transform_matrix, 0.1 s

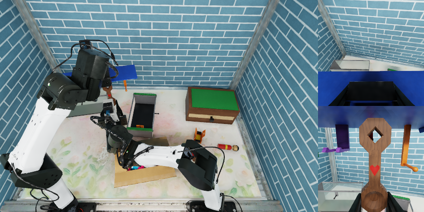R 326 126 336, 97 19 18, 19 -98 1, 33. L 363 164 471, 90 20 -38, 22 -98 0, 56. Camera -132 -48 875, 64 -2 -77, -1 -100 2
right matrix: -0.177 0.192 0.965 0.326 -0.024 -0.981 0.191 0.126 0.984 0.011 0.178 0.336; gripper: 0.033
left matrix: 0.373 0.218 0.902 0.363 0.086 -0.976 0.200 0.164 0.924 0.003 -0.383 0.471; gripper: 0.056

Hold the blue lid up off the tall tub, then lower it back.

right matrix: -0.183 0.226 0.957 0.331 -0.039 -0.974 0.223 0.132 0.982 0.004 0.187 0.334; gripper: 0.000
left gripper: 0.014
